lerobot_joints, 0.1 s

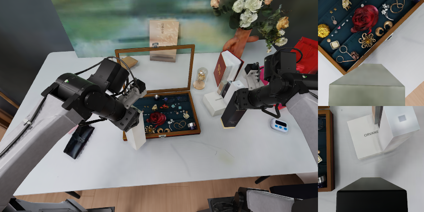R joints -10 76 76 -61 -4 -7, 320 -321 218, 49 0 -87, -3 -100 -2, 44. L joints -34 85 91 -73 6 8, 270 84 235, 27 -28 -92, -69 -72 2, 47. Camera -13 0 696, 58 -3 -82, -7 -100 -2
{"right_j1.pos": -10.2, "right_j2.pos": 76.0, "right_j3.pos": 76.4, "right_j4.pos": -60.5, "right_j5.pos": -4.1, "right_j6.pos": -7.1, "right_grip.pos": 48, "left_j1.pos": -33.8, "left_j2.pos": 85.5, "left_j3.pos": 91.3, "left_j4.pos": -72.5, "left_j5.pos": 5.8, "left_j6.pos": 8.4, "left_grip.pos": 51}

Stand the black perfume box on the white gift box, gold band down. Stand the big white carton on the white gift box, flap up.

{"right_j1.pos": -6.5, "right_j2.pos": 81.1, "right_j3.pos": 84.6, "right_j4.pos": -59.3, "right_j5.pos": -5.5, "right_j6.pos": -9.0, "right_grip.pos": 27, "left_j1.pos": -43.3, "left_j2.pos": 83.4, "left_j3.pos": 91.6, "left_j4.pos": -69.0, "left_j5.pos": -3.1, "left_j6.pos": -4.6, "left_grip.pos": 29}
